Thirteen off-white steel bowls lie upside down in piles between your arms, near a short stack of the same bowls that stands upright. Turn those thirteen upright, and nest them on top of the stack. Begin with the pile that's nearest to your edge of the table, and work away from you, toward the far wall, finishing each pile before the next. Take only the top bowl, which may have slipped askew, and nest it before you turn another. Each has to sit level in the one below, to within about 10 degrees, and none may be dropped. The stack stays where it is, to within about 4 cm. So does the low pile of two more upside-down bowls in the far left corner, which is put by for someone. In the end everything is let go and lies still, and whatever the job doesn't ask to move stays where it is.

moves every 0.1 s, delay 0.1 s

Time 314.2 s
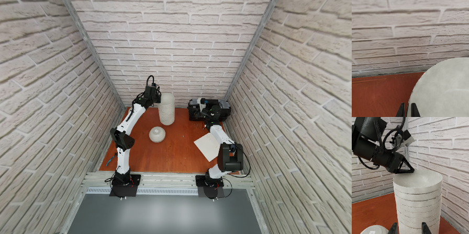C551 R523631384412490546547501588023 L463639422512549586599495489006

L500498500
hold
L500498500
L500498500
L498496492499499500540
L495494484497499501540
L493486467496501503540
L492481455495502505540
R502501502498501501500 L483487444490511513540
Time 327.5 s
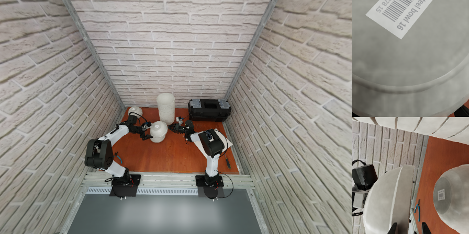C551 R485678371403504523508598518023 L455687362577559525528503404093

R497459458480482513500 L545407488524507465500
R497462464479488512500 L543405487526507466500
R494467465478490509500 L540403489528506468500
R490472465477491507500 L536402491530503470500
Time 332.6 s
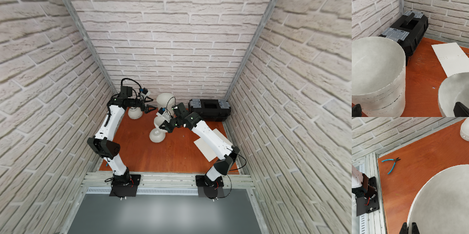C551 R474641339422562509525518595004 L466628382585542531536496407094

R491511497520489485496 L523516467498508513500
R493504501513493492496 L516509481501505508500
R494499504509496496496 L508503490503502504500
R494495505507498499496 L501500497503500503500
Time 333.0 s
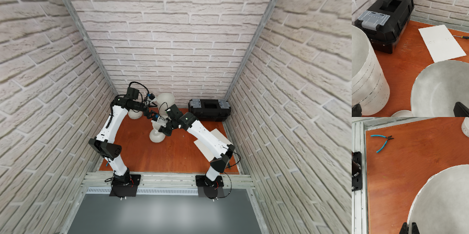C551 R473645337430570511518503598004 L472633374583552523529496404094

R493494505506498500496 L500500499503500502500
R492493504505498501496 L500498500503501501500
R492493503504498502496 L501498500503501501500
R493494503503499502496 L501498500503501501500
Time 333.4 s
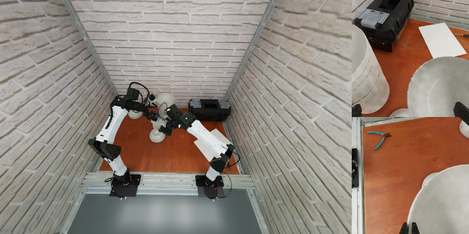C551 R473644338430571512517500599004 L472633374582552523530496405094

R495497502 L501498500
R496497503 L500498500
R497497502 L501497499
R498497502 L501497499
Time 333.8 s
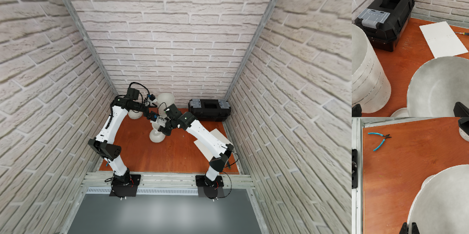C551 R472644338430570512516499599004 L471633374581553524530498404094

R498498501 L501497499
R499498501 L501498500
L501498500
hold
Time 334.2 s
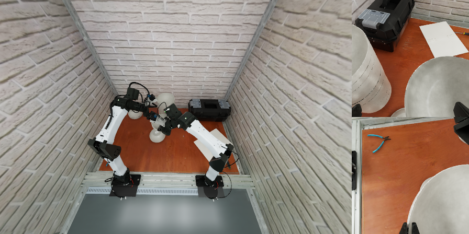C551 R472643339429570513516498599004 L471633374581553524530498404094

hold
hold
hold
hold
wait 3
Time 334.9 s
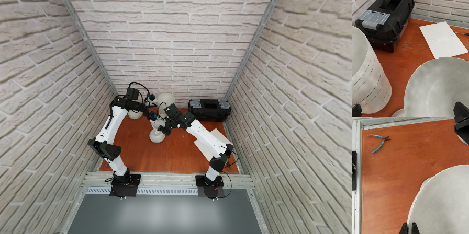C551 R472643339429570513516498599004 L472632374581553524529499404094

hold
L505504507499499499460
L511508513498499498460
L515517515499499498460
L517528516498499498473
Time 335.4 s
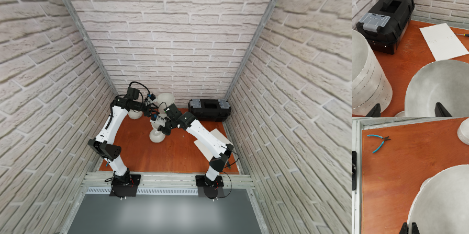C551 R472643339429570513516498599004 L474631374583550525529501404045

L515538513496498500483
L512536509496498501500
L508524505497498501500
L505516502498499500500
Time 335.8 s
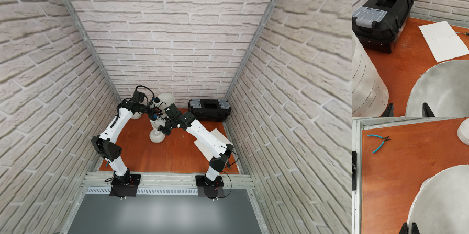C551 R472643339429570513516498599004 L479642376582552522528497404028

L501510501
L500508500
L499506499
L499506499
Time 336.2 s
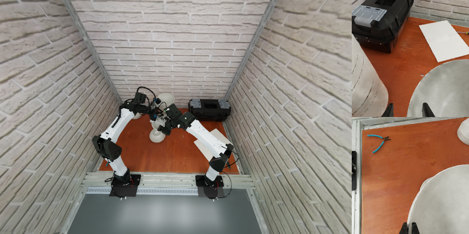C551 R472643339429570513516498599004 L479643377582552523528497404028

L499506499497499501500
L499507499497499501500
L499506499497499501500
L499506499
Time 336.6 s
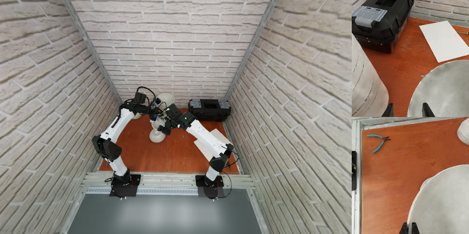C551 R472643339429570513516498599004 L479644377582552523529497404028

L499504499
L500503499
L500502499
hold
